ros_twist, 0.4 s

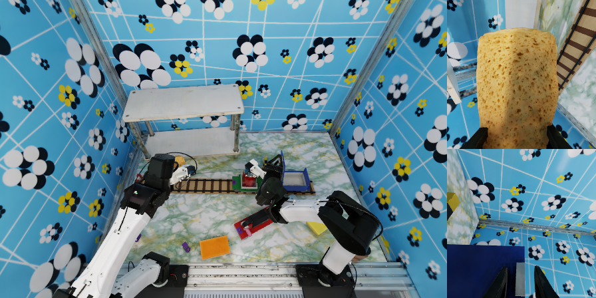R 372 -157 230, 89 -45 6, 1 16 99, 33. L 297 294 273, 76 27 -59, -57 -13 -81, 55. Camera -115 62 894, 64 1 -77, 0 -100 -1

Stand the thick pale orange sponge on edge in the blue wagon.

right_twist: {linear: {x: -0.029, y: 0.098, z: 0.066}, angular: {x: -0.05, y: 0.05, z: 0.31}}
right_gripper: {position: 0.033}
left_twist: {linear: {x: -0.081, y: -0.126, z: -0.058}, angular: {x: 0.25, y: 0.34, z: -0.85}}
left_gripper: {position: 0.044}
